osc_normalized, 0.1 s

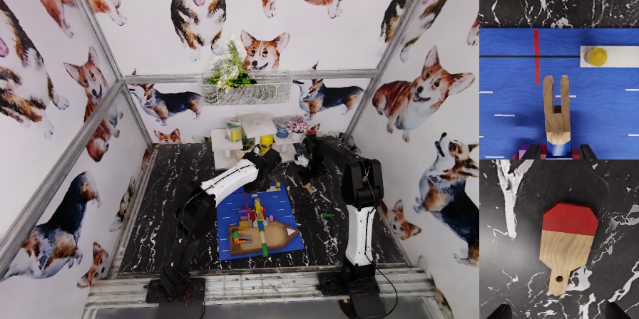R 419 -266 62, -1 -5 -100, 45 -89 4, 63. L 339 7 129, 29 3 -96, 11 -99 1, 30. Camera -145 74 863, 66 -1 -75, -3 -100 -2

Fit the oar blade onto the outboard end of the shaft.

[0.015, 0.003, -0.005, 0.014, -0.004, -0.032, -0.43, 0.000, 0.000, 0.000, 0.000, 0.000, 0.000, 0.36]
